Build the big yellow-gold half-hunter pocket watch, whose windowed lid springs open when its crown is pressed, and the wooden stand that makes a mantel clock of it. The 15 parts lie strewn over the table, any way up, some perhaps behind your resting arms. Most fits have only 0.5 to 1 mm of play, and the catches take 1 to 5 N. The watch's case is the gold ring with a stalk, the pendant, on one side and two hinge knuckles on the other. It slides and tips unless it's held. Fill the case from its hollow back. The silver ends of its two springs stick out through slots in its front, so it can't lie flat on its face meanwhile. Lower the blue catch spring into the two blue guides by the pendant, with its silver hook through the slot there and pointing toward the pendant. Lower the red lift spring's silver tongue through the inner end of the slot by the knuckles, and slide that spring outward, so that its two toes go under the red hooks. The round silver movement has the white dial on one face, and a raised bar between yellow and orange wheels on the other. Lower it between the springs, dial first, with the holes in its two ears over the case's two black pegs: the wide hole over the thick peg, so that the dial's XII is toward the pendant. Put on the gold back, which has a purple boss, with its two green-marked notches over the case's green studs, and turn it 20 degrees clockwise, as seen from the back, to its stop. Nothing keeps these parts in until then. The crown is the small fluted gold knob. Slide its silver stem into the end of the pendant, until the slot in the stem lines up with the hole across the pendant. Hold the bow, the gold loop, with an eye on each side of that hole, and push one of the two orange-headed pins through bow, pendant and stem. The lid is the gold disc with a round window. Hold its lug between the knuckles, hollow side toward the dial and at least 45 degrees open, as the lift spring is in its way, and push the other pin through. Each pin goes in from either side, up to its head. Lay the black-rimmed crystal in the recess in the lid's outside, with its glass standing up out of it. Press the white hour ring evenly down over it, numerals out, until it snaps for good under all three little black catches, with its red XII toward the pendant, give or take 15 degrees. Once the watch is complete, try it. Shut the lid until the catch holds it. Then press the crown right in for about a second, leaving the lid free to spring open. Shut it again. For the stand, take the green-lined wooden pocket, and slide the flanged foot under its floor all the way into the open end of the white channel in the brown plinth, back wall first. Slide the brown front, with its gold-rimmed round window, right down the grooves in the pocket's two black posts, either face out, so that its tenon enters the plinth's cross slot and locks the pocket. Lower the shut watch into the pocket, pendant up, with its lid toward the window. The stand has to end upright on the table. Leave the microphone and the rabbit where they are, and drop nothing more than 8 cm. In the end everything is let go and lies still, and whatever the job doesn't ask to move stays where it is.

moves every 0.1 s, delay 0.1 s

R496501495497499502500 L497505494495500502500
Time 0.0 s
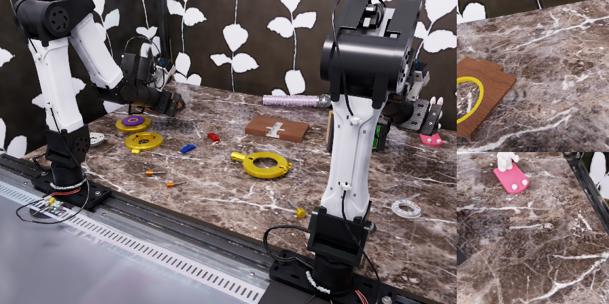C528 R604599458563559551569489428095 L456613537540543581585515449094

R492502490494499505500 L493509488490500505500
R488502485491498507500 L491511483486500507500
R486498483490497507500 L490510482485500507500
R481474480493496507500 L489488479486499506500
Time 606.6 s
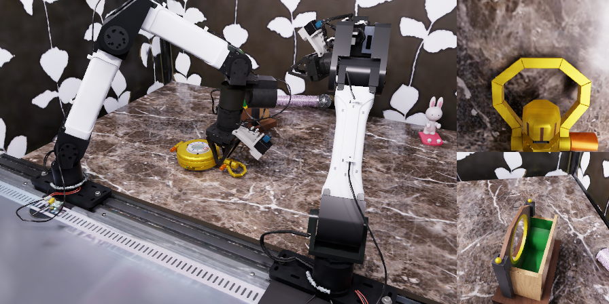C528 R543585521424532557560500580032 L495626470486599508451500413035

L498502502
hold
hold
hold
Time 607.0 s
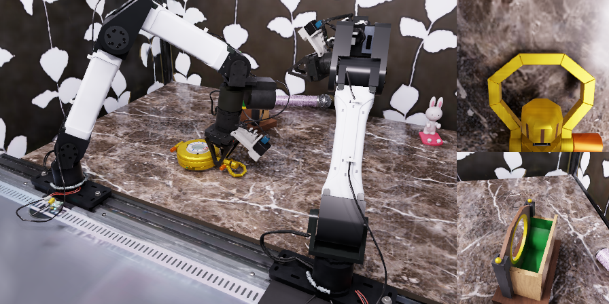C528 R543585521424532557560500580032 L494627471485599508451500413035

hold
L499500499499500500473
L500500499499500500473
L500500500500499500486
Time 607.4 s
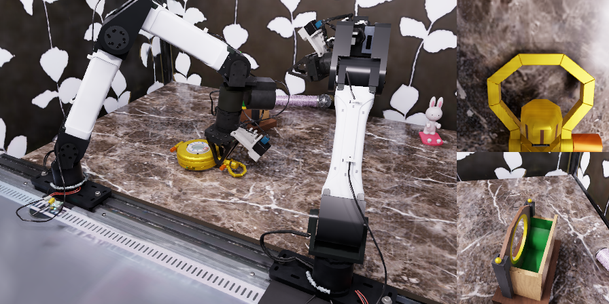C528 R543585521424532557560500580032 L494627471485599508451500413021

L500500500500499500488
L500500500500500500488
L500500500500500500488
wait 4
L505497500497498495490
L510495499494496489490
L510489504491493483490
L510482507489490478490
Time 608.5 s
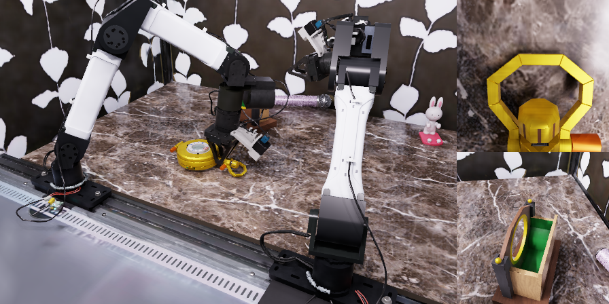C528 R543585521424532557560500580032 L495627471488599506452499412021

L509476510490489476490
L508471510491489475490
L507469510492490474490
L507467510492490473490
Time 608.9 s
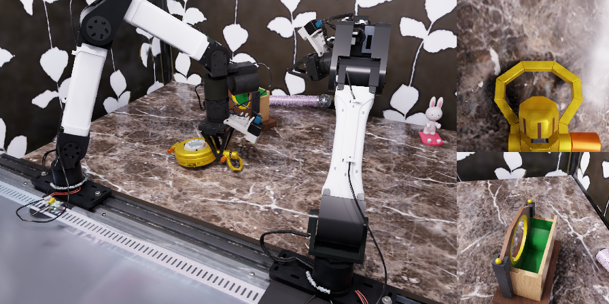C528 R543585521424532557560500580032 L494624475507600496463499407021

L506466510493489473490
L506465511494489473490
L505465510495489472490
L504463509495489471490
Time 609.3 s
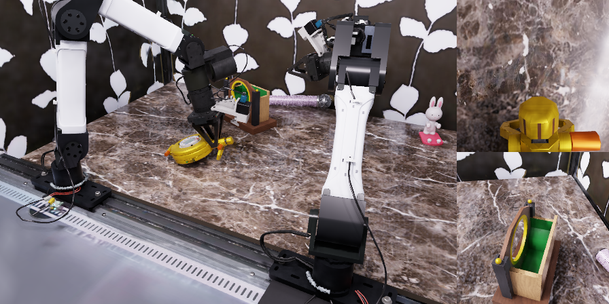C528 R543585521424532557560500580032 L491619479527596491475499403021

L503463508496489470490
L503463508496490471490
L500464505497491473490
L497464503496491475490
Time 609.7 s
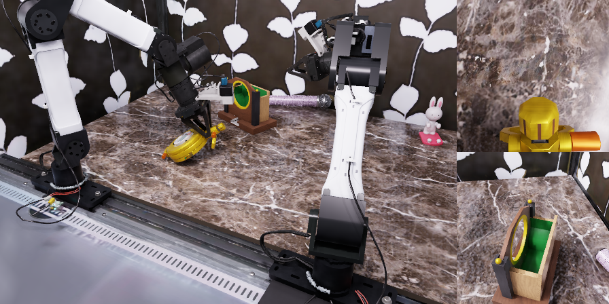C528 R543585521424532557560500580032 L486614483548588493488499401021

L495460500496492477490
L495456498496493480490
L500438502500494477490
L504421505504494473490
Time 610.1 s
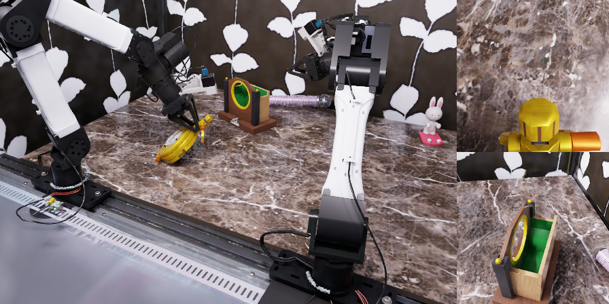C528 R543585521424532557560500580032 L479610483557582496500495400021

L510428506506497475490
L515442503506500479490
L518458501505503484490
L519462502504503485490
